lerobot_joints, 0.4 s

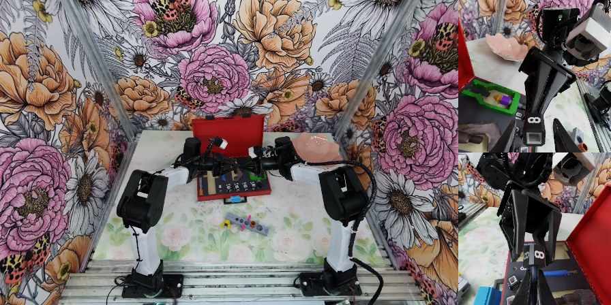R joints 18 116 71 18 -68 -31, 401 -10 167, 3 98 -18, 100 -2 9, 7. L joints -16 112 67 19 65 -2, 399 25 178, 10 -98 -19, -89 -17 42, 38. Camera -137 54 881, 65 -1 -76, -1 -100 1
{"right_j1.pos": 18.3, "right_j2.pos": 116.2, "right_j3.pos": 71.0, "right_j4.pos": 17.6, "right_j5.pos": -67.8, "right_j6.pos": -30.6, "right_grip.pos": 8, "left_j1.pos": -16.3, "left_j2.pos": 112.0, "left_j3.pos": 66.9, "left_j4.pos": 19.4, "left_j5.pos": 65.2, "left_j6.pos": -2.2, "left_grip.pos": 42}

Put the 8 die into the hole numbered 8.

{"right_j1.pos": 18.3, "right_j2.pos": 116.0, "right_j3.pos": 70.9, "right_j4.pos": 17.5, "right_j5.pos": -67.8, "right_j6.pos": -30.6, "right_grip.pos": 0, "left_j1.pos": -16.4, "left_j2.pos": 111.9, "left_j3.pos": 66.4, "left_j4.pos": 19.8, "left_j5.pos": 65.1, "left_j6.pos": -2.4, "left_grip.pos": 0}
